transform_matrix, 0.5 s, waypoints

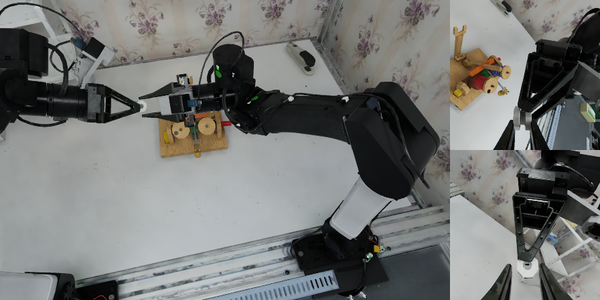R 292 61 273, 7 100 -4, 71 -2 70, 31. L 291 91 278, 13 -86 -49, -66 -44 61, 17. Camera -115 -8 712, 52 -12 -84, -21 -98 0
right matrix: -0.696 0.715 0.067 0.292 0.077 -0.018 0.997 0.061 0.714 0.699 -0.043 0.273; gripper: 0.031
left matrix: 0.744 -0.656 0.129 0.291 -0.242 -0.445 -0.862 0.091 0.623 0.610 -0.490 0.278; gripper: 0.017

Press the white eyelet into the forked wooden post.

right matrix: -0.423 0.851 0.310 0.276 0.261 -0.213 0.942 -0.056 0.868 0.479 -0.132 0.257
left matrix: 0.698 -0.706 0.121 0.273 -0.258 -0.406 -0.876 0.106 0.668 0.581 -0.466 0.305; gripper: 0.000
